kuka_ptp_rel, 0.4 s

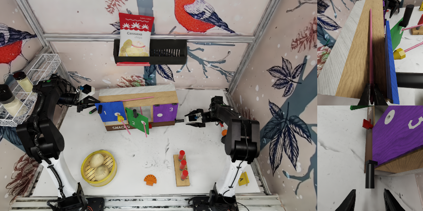R joints -7 112 76 -38 -55 -109, 412 -216 105, 24 79 -56, 86 9 50, 41. L joints 15 116 111 -82 61 98, 420 260 247, 25 -83 -51, -97 -18 -17, 5. Camera -116 -31 883, 63 -2 -77, -1 -100 2

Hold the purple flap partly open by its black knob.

R: GRIP(41.1)
L: PTP_REL {A1 -1.85, A2 -6.23, A3 0.73, A4 0.74, A5 -2.65, A6 -5.08}
L: GRIP(0.0)
